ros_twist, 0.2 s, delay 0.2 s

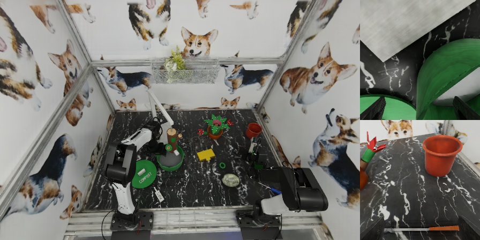R 353 -351 68, 87 -19 -46, -23 -97 -3, 95. L 333 203 49, -1 -12 -99, -7 -99 12, 90. Camera -129 70 893, 66 -1 -75, -2 -100 -1

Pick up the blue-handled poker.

right_twist: {linear: {x: 0.000, y: 0.000, z: 0.000}, angular: {x: 0.00, y: 0.00, z: 0.00}}
right_gripper: {position: 0.095}
left_twist: {linear: {x: -0.031, y: 0.021, z: 0.096}, angular: {x: 0.02, y: 0.13, z: 0.00}}
left_gripper: {position: 0.090}
